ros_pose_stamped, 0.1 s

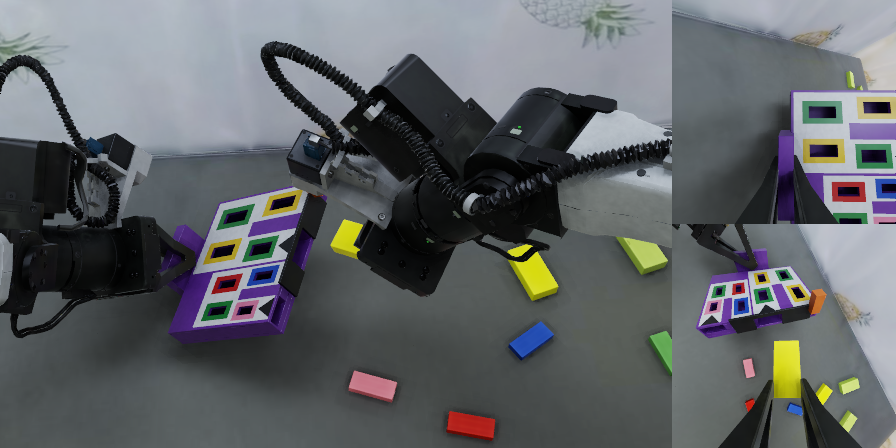R 257 -38 160, 39 28 -88, 84 -50 21, 27. L 319 152 57, 38 -65 -66, -29 -76 58, 12. Camera -183 35 808, 58 -4 -81, -7 -100 0
right_pose: {position: {x: 0.2566, y: -0.0377, z: 0.1596}, orientation: {x: -0.831, y: -0.499, z: -0.246, w: 0.020}}
right_gripper: {position: 0.0274}
left_pose: {position: {x: 0.3192, y: 0.1524, z: 0.0575}, orientation: {x: 0.908, y: -0.071, z: 0.237, w: 0.338}}
left_gripper: {position: 0.0120}

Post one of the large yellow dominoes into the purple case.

right_pose: {position: {x: 0.2565, y: -0.0305, z: 0.1707}, orientation: {x: -0.839, y: -0.484, z: -0.248, w: 0.003}}
right_gripper: {position: 0.0000}
left_gripper: {position: 0.0000}
